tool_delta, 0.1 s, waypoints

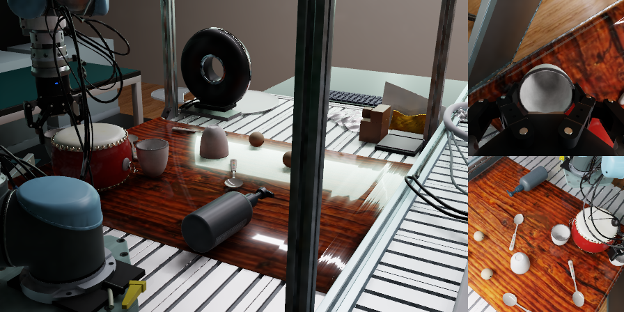R -420 442 1236, 0 100 -1, 86 0 51, 77. Camera 507, 0 37 93, 100 0 0

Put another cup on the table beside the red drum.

R496500504500500499459
